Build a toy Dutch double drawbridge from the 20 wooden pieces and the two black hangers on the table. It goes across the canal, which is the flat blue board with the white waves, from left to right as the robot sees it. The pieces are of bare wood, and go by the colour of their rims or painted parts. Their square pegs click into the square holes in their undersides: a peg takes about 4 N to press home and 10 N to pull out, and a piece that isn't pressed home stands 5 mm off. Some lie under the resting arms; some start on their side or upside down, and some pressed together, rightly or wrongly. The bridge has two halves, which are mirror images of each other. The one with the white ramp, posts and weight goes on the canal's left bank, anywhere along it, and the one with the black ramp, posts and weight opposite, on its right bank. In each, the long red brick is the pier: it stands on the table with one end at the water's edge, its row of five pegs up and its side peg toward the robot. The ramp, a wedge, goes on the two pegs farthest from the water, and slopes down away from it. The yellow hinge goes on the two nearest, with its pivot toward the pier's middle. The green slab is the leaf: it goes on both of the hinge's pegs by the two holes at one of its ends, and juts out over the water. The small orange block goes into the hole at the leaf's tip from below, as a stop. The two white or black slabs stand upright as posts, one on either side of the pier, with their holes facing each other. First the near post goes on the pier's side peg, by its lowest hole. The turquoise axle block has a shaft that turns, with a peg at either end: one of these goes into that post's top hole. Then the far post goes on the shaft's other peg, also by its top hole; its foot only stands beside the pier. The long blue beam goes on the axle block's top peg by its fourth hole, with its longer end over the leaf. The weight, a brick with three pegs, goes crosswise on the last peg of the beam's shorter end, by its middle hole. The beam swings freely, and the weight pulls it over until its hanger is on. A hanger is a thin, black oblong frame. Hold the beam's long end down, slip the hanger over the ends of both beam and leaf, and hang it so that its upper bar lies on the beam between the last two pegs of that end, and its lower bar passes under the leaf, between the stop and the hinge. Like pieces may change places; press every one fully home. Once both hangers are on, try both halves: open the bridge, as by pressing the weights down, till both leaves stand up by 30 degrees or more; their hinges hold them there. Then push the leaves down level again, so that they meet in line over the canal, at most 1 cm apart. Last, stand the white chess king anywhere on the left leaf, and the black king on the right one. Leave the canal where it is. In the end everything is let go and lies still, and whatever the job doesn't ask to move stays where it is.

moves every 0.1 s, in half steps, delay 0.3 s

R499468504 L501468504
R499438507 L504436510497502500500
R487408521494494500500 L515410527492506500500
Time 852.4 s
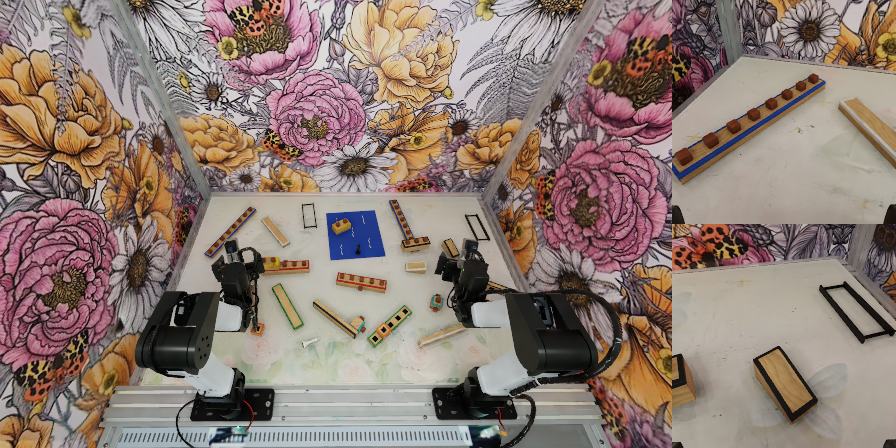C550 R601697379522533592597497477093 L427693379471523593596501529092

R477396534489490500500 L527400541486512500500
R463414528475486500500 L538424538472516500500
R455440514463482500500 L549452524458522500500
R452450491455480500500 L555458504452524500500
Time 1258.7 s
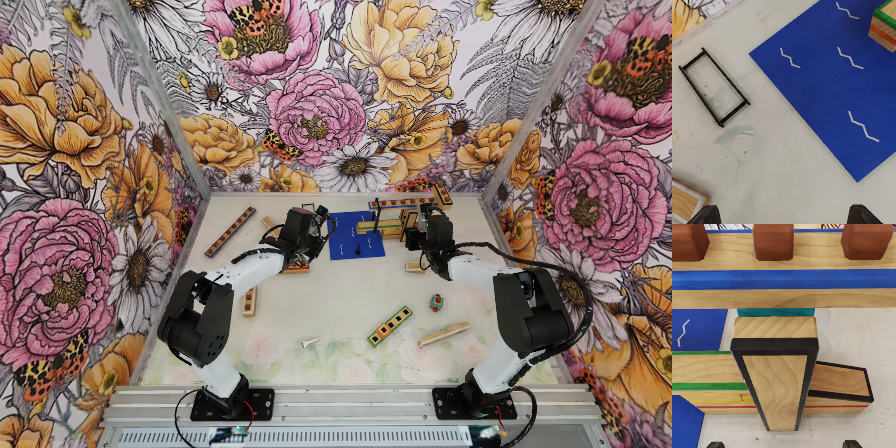C550 R569690401490550586599501511056 L483686392521572566579528445059

R499502490 L407572423423574556500
R499502490 L411568416422576546500
R499502490 L422562411424572534500
R499502490 L432556409425568524500
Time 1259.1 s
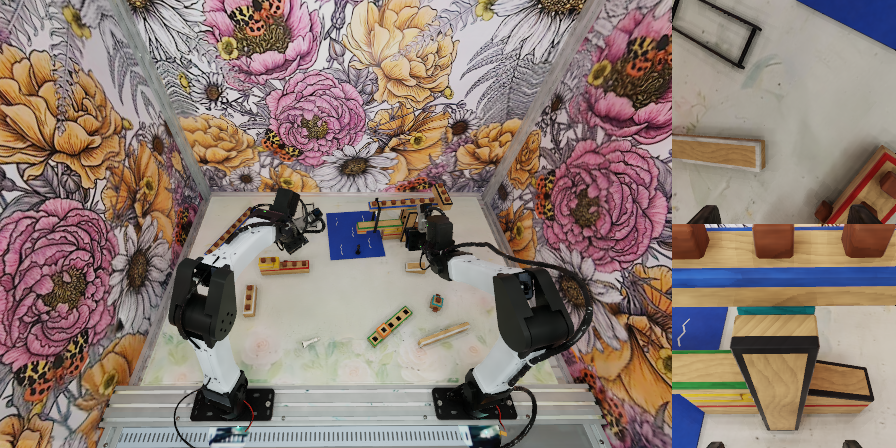C550 R569690401490550586599501511056 L468690392507590543549534420059

R500502492 L454568416435554514500
R499502493 L471578422445542507500
R500500494 L489570432458528503500
R501500493 L500554443466518500500
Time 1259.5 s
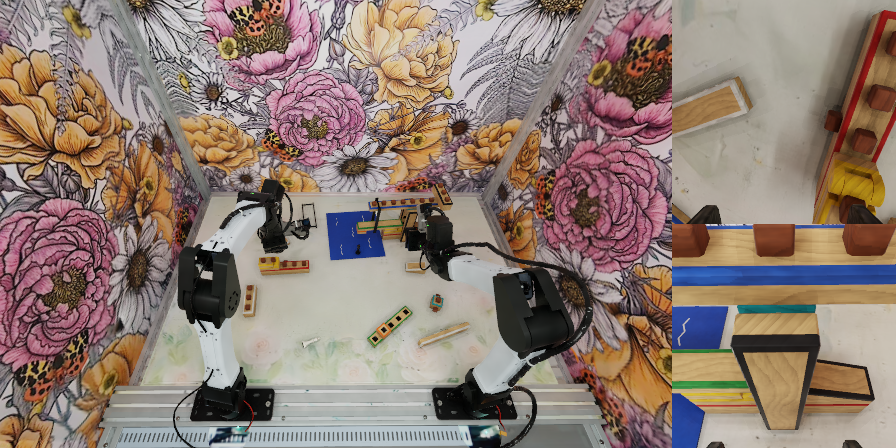C550 R568690401490550586599501511056 L455694387501598519520518404059

R501500493 L503544449470510499500
R501500493 L503540452472506497500
R501500493 L503540452472504497500
R501498493 L503540452472504497500
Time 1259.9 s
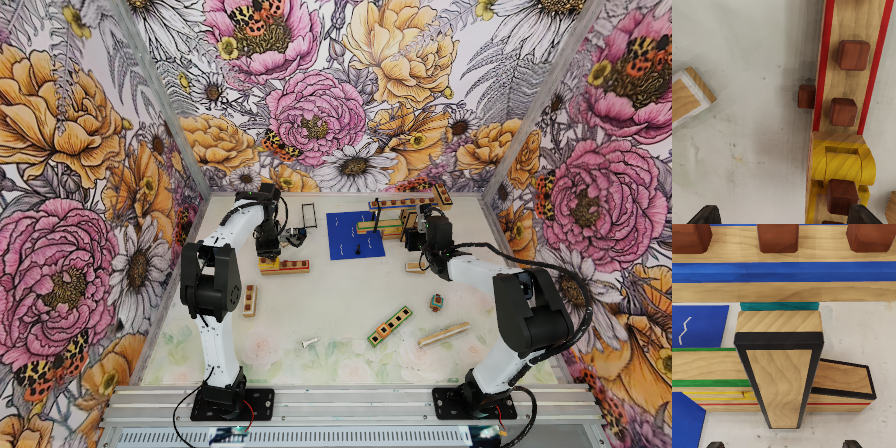C550 R568690401490550586599501511056 L453697385500599513510512401059

R501498496 L503540452473504499500
R500496497 L503540452473504499500
L502540453473502499500
L503540455473502499500
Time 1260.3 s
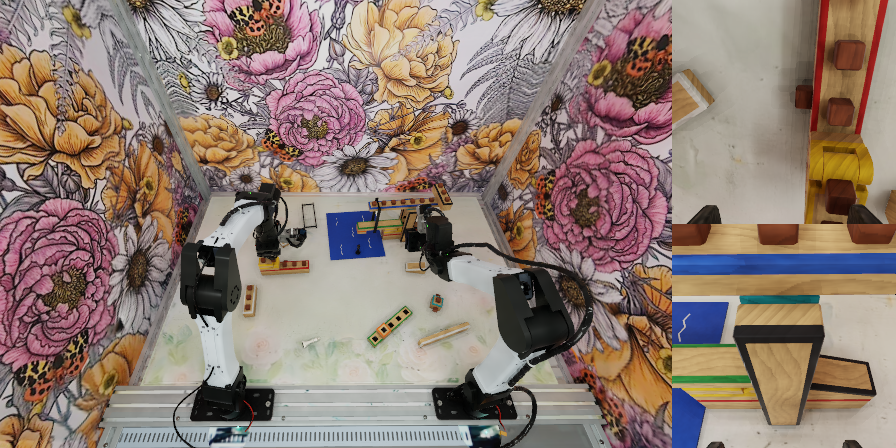C550 R568691401490551586599501511056 L454697385500599512509512401059

L503540455473502499500
R501496499 L503540455473502499500
R500496500 L503540455473502499500
R500496500 L503540455473502499500
L503536458476502499500
L502524467482502499500
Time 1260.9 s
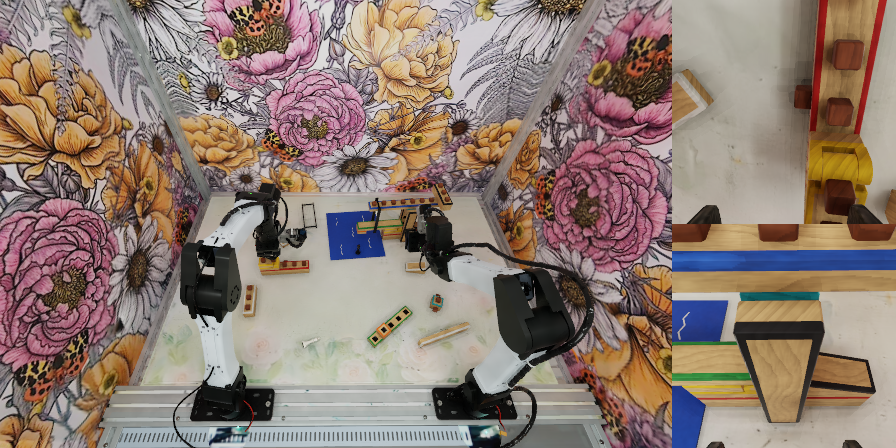C550 R568691400490551585599500511056 L454698384500599511509511401059

L500510480490502499500
L501502490
L500502492
L500502492
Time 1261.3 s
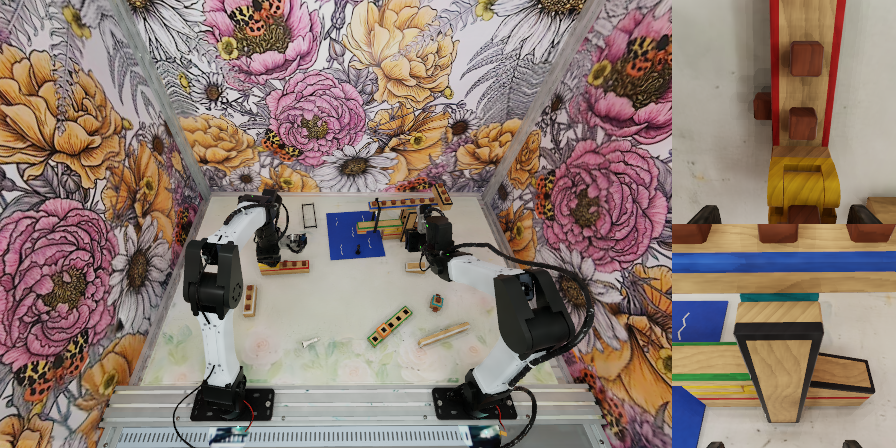C550 R568691400490551585599500511056 L454702380501600502508502400059

L500500492
L500500492
L500502492
L500502492
L500500492
L500522489494500500500
L500540486493500501500
L501546487494500503500
L501544499
L501536507
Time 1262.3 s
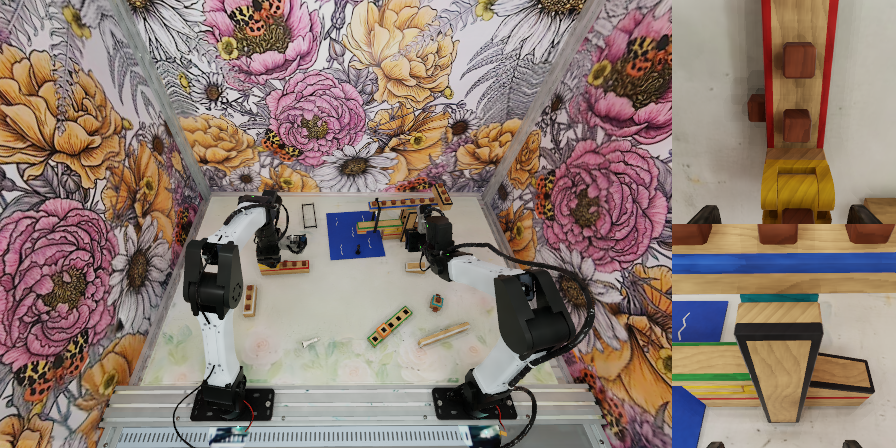C550 R568691400490551585599500511056 L454704378500600500508500400059

L500530508
L500528508
L500520508
L500520508
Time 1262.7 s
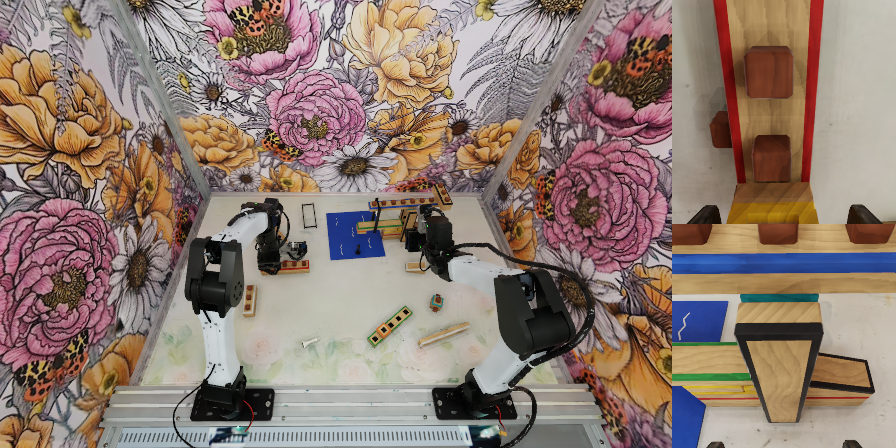C550 R568691400490551585599500511056 L453710377500600498508498400059

L500520506
L500522503
L500522503
L500516503
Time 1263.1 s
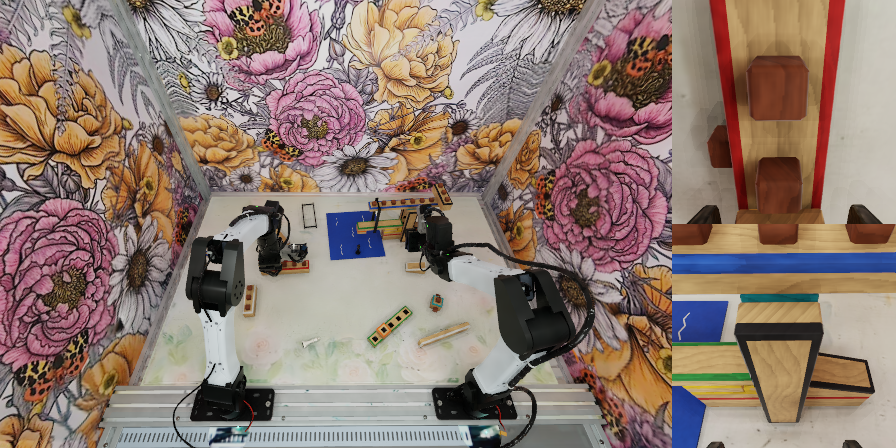C550 R568691400490551585599500511056 L454713378500600499508499400059

L499510504
L500506503
L499506501
L499506501
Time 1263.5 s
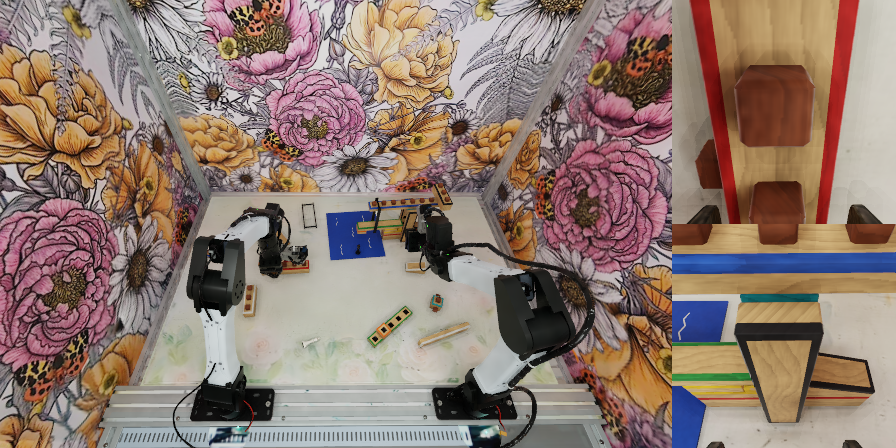C550 R568691400490551585599500511056 L454715378500600499508499400059

L499506501
L499504501
L499504501
L499504501
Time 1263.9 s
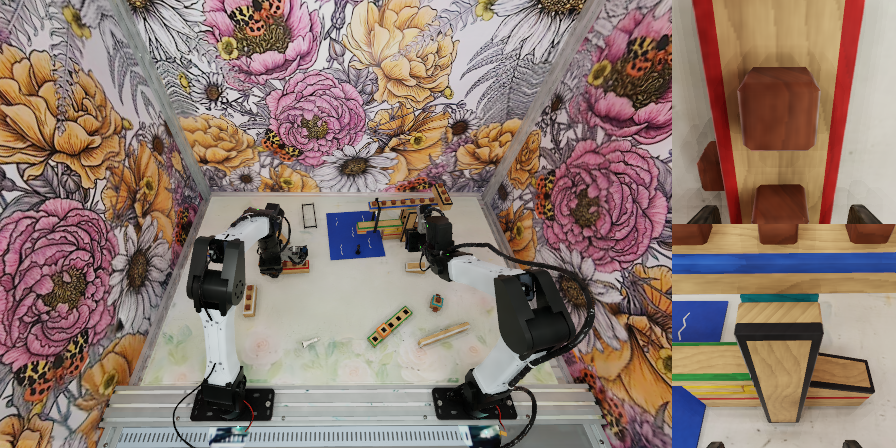C550 R568691400490551585599500511056 L454715378500600499508499400059

L499504501
L499504501
L499504501
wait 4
L499500499499500501460
L499500499499500501460
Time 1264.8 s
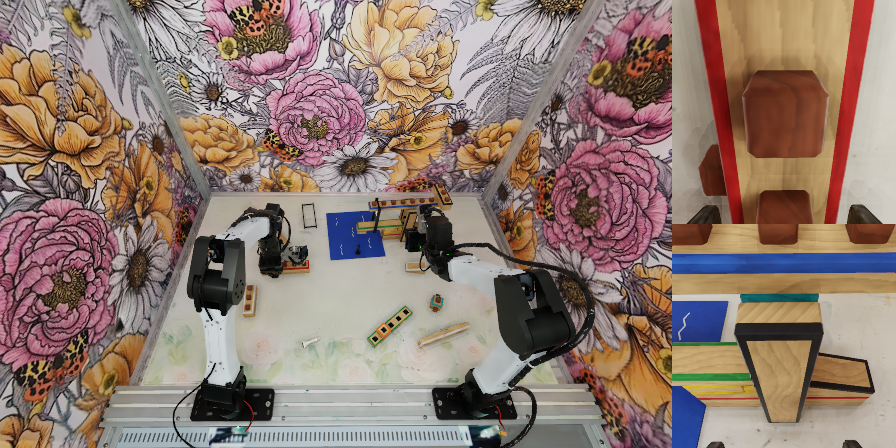C550 R568690400490551585599500511056 L454716378500600499508499400059

L499500499499500501461
L499500499499500501470
L499500499499500501470
L499500499499500501470
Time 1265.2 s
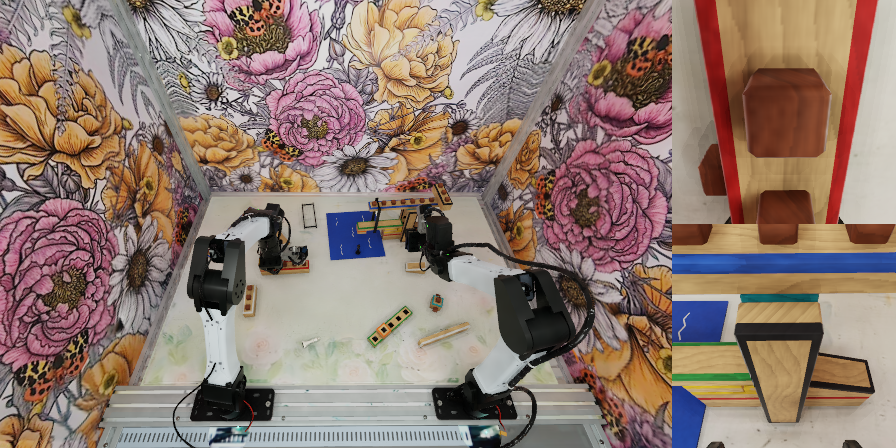C550 R568690400490551585599500511056 L453716378500600499508499400031

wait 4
L499480501
L499458501
L528440500500484500490
L559426497504470499490
L609434488506444497490
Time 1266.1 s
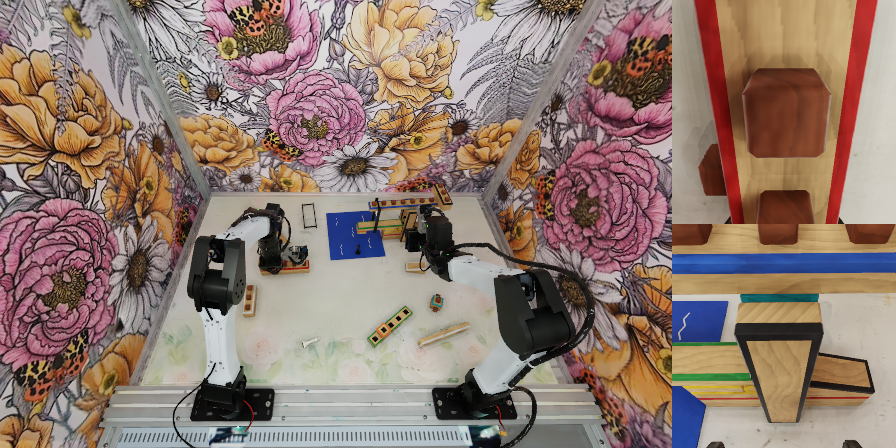C550 R568690400490551585599500511056 L453715378499600498508498400031

L641446475504424496490
L656460461504408496490
L656470455503398494490
L649482445503392494490
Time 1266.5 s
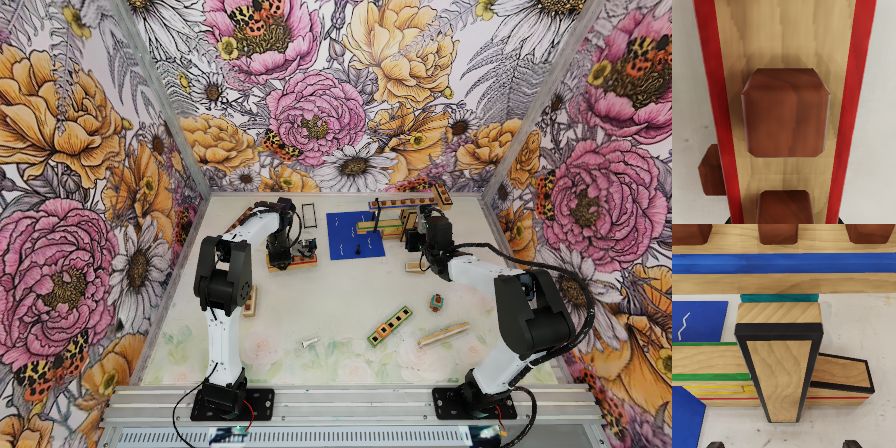C550 R568690400490551585599500511056 L467708377498600498525499403031

L644488441501388496490
L639488435503390494490
L633488432504392493490
L610492435504402493490
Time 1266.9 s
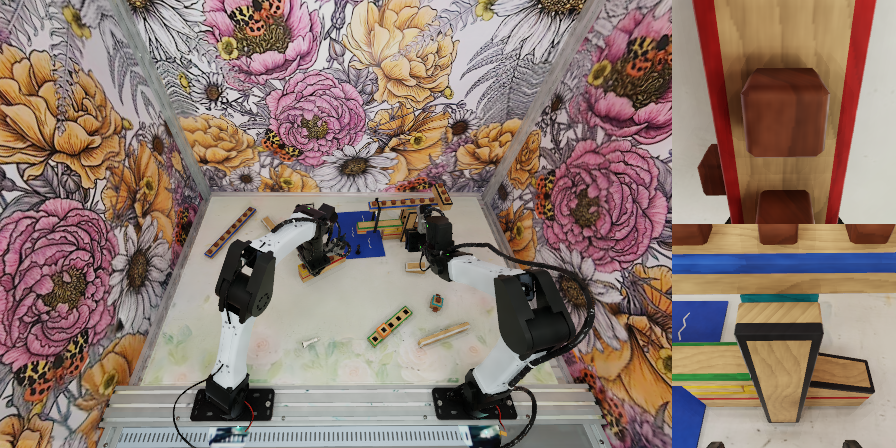C550 R568690400490551585599500511056 L492707368497600499563501422031

L592496442503412492490
L562510463501434493490
L544524482503452492490
L525516500503468492490
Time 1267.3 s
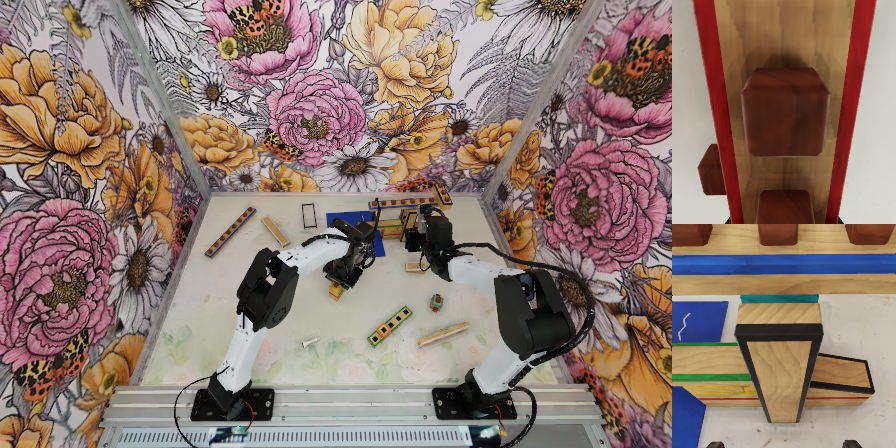C550 R568690400490551585599500511056 L511709355496600499589503455031

L516508504503480492490
L513496504503490492490
L511492503503494492490
L508492503501496493490
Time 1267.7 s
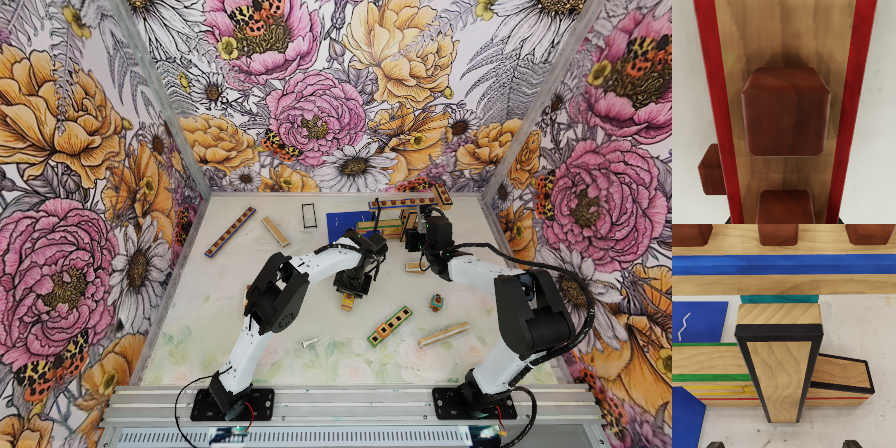C550 R568690400490551585599500511056 L515712353496600498596503472031

L508490503501496493490
L508490503501498493490
L510490501501498493490
L510490501501498493490
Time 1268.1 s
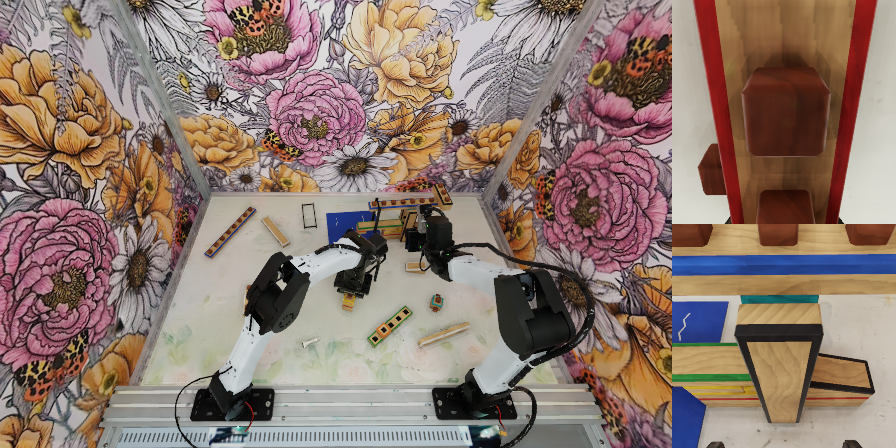C550 R568690400490551585599500511056 L515713353496600498596503474031

L510490501501498493490
L508490503501498493490
L508490503501498493490
L507490501501498493490
L507490501501498493490
L507490501501498493490
L507490499501500493490
L507490499501500493490
L506488500
L507486501501500493490
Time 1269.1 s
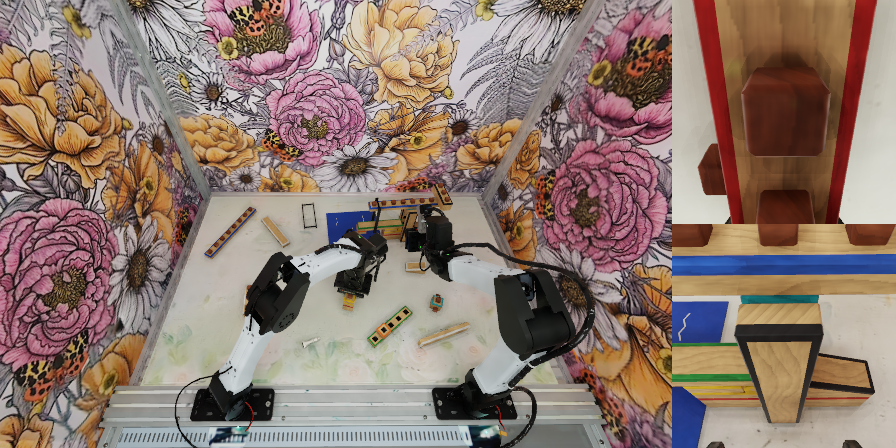C550 R568690400490551585599500511056 L515713353497600499597503474031

L507486501501500493490
L508486500501500493490
L507486501501500493490
L507486501503500494490
L507486501503500494490
L507486501501500493490
L507496501501500493490
L506506500501500493490
L507510499503500494490
L507508499503500494490
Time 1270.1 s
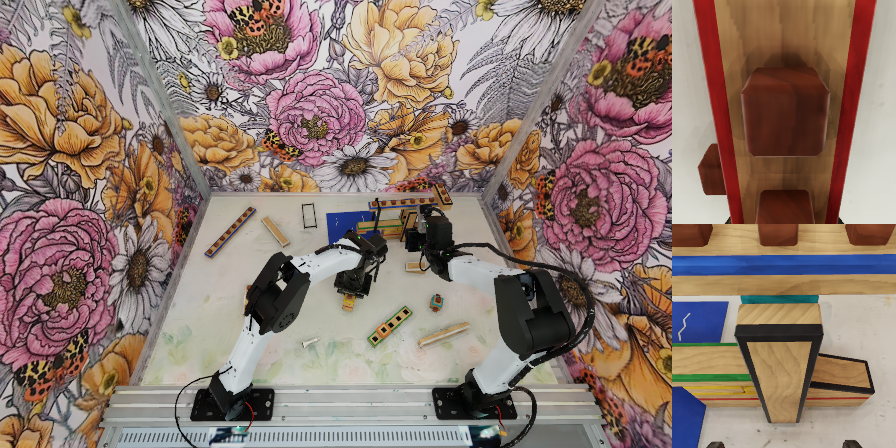C550 R568690400490551585599500511056 L515713353497600499597503474031

L508506503501500493490
L504510501500498494490
L504512501
L504514496
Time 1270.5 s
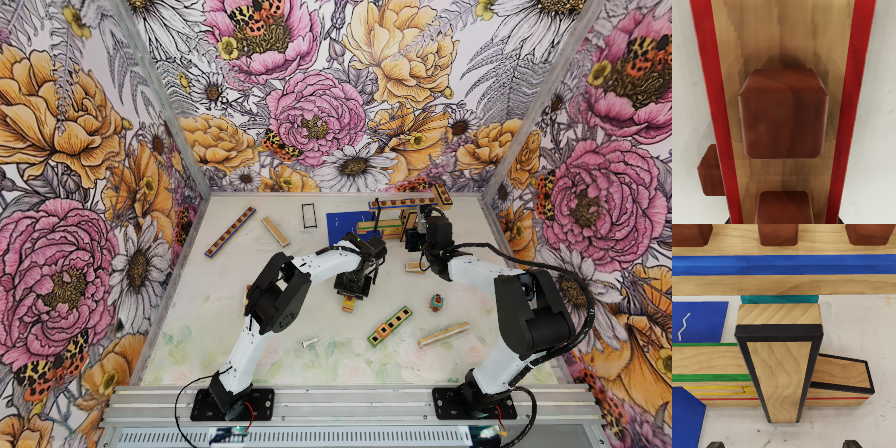C550 R568690400490551585599500511056 L515716353497600499597502474031

L504516496
L503518494
L500518494499500499490
L499520496
L497520494
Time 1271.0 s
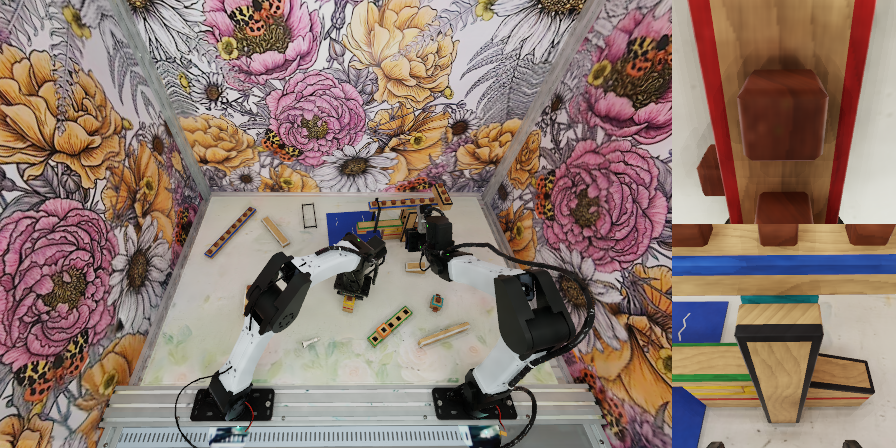C550 R568690400490551585599500511056 L515716353498600499597501475031

L499520496
L499520496
L499520496
L499520496
L499522496
L499520496
L499520496
L497520494
L497520494497500500526
L497520494497500500526
L499520496497500500522
L501510499
L503506500
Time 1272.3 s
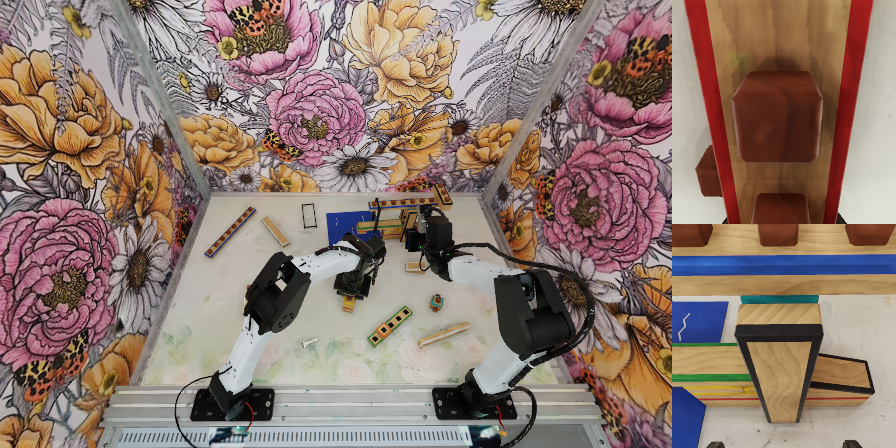C550 R568690400490551585599500511056 L515717353498600499597502475055

L503506500
R501494496487490482500 L504490501
R504490493476480465500 L506474503
R507480479463468449500 L508444506
R513484459455458440500 L508418506
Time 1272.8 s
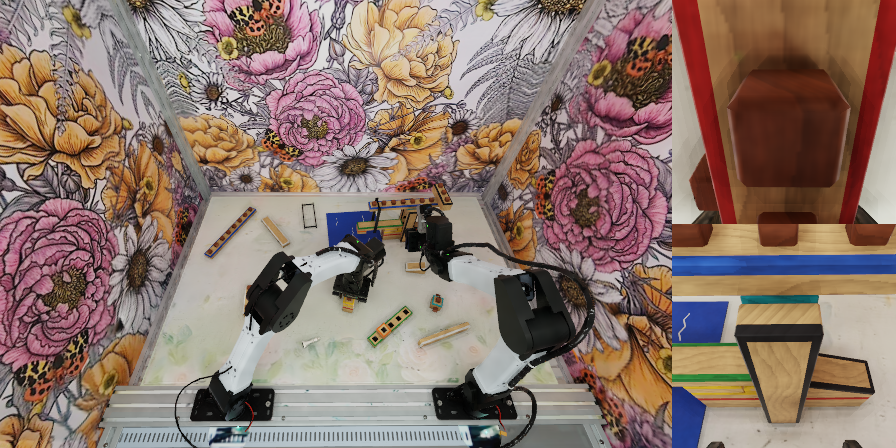C550 R568690400491552585599500511056 L515717352498600498597502475055

R517496432445450436500 L499404504503500497500
R520508415437444436500 L483402500503498500500
R521526402432438438500 L459400504506496500500
R526536398428434439500 L446384517514494497500
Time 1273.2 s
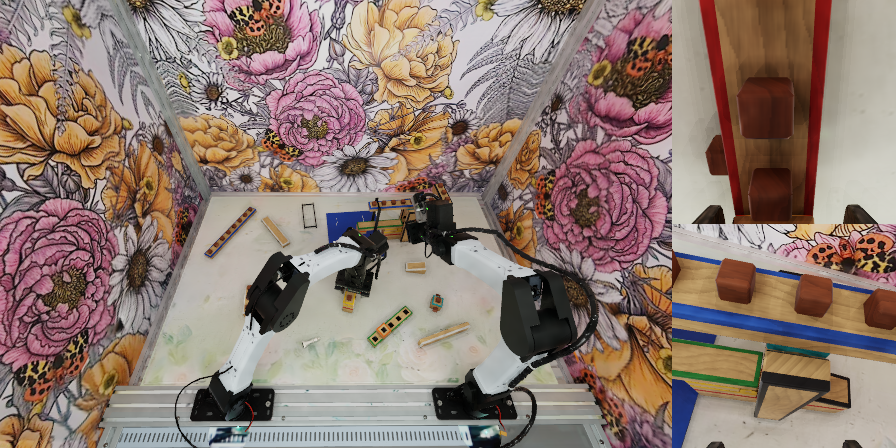C550 R568681401492564577594478527056 L518709355500600500597500475055

R526560401425428445500 L416372538527488493500
R526578410421426449500 L395366553537486492500
R523610418417422456500 L373380553544484496500
R520622421414420462500 L366400552547484499500
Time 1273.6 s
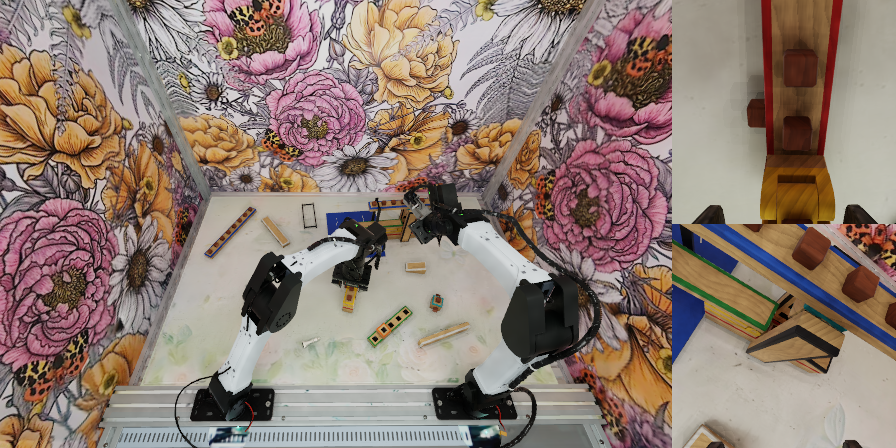C550 R570675392495581559572463558056 L512699356499600502598502479055

R519624422417420470500 L380422544545486500500
R517616424422422479500 L395432539544488499500
R516608431436440487500 L439448532535494499500
R514602438451456493500 L473460527525500497500
